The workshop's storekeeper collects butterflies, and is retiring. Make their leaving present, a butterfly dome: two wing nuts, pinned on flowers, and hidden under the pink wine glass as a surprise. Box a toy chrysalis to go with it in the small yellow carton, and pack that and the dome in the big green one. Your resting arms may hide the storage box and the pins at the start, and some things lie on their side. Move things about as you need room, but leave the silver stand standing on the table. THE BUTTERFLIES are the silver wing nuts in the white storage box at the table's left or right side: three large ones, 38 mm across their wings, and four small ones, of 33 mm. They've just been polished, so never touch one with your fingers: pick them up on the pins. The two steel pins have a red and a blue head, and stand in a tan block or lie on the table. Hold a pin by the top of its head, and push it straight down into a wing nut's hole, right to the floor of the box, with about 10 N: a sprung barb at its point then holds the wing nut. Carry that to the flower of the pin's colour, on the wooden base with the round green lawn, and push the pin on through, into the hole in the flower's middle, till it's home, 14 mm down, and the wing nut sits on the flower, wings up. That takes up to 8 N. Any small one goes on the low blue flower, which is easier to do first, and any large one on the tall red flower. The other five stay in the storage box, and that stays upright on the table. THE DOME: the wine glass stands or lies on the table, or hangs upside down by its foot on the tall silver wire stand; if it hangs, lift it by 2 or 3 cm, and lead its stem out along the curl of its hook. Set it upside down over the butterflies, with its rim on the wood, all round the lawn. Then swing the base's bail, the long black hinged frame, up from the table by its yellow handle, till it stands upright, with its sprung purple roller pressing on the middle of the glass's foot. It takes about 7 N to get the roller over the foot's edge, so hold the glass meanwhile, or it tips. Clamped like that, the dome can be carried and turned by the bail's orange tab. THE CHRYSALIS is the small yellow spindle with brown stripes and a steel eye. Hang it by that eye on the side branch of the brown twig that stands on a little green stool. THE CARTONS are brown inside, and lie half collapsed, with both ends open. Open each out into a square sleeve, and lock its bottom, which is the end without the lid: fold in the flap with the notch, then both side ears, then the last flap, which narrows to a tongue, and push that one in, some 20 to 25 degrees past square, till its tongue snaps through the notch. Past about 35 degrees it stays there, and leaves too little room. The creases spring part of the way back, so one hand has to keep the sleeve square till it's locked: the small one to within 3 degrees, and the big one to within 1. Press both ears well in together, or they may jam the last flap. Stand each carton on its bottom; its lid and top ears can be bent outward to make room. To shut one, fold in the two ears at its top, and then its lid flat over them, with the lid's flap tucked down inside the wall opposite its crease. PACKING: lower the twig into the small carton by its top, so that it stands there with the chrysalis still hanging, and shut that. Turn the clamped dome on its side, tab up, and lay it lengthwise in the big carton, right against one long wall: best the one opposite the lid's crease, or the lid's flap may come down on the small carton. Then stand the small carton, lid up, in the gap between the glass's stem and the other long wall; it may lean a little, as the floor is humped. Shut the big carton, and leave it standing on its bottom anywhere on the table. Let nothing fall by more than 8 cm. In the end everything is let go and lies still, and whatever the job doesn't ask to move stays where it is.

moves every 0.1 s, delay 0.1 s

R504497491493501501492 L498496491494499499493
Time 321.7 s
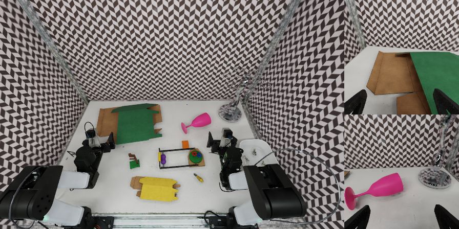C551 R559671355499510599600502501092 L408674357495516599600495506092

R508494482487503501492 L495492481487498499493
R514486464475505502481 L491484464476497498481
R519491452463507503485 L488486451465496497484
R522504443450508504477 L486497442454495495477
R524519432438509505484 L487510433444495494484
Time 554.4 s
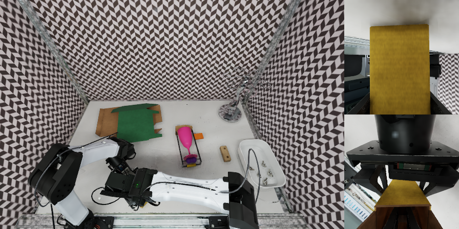C551 R463672287476595522570501571012 L465683287561545435573500568064

hold
hold
hold
hold
hold
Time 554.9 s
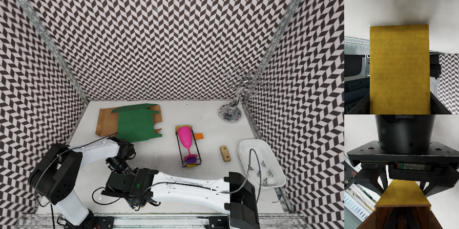C551 R463672287475594522570502571012 L465683287561545435573500568064

hold
R501499499500500500516
R501499499500500500516
R501499499500500500511
R501497500
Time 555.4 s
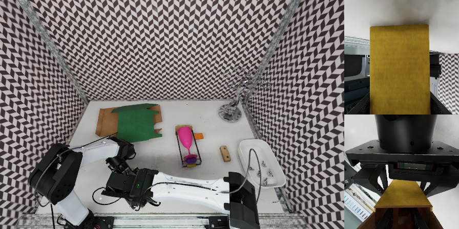C551 R463672287475595521570502571026 L465683287561545435573500568064

R501497500
R501497500
R501497501
R501497501
R502482500501501499500
R502467499501502498500
R502452499501503498500
R503448499501504497500
R509472499500504494500
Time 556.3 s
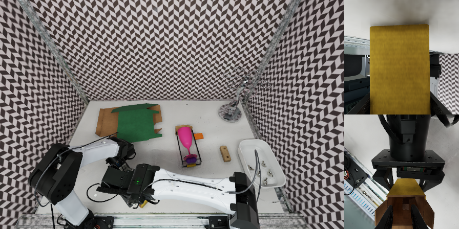C551 R461657287470593522571506571026 L465683287561545435573500568064

R513495498500503491500
R513511497500502489540
R509510498500502491540
R505507499501502494540
R503504500501502496526
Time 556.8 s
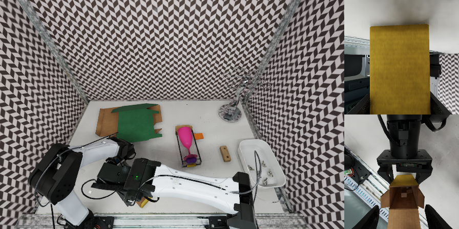C551 R464656287475595521572503570074 L465683287561545435573500568064

R501502500502501497517
R501502500502501497500
R501502500502501497500
R501502500502501497500
R501502500502501497500
R501502500501501497500
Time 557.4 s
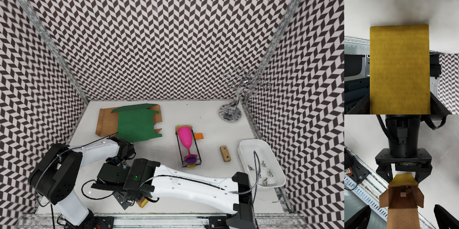C551 R464656287476595521572503570090 L465683287561545435573500568064

hold
R500506501
R500510501
R500514501
R500513501
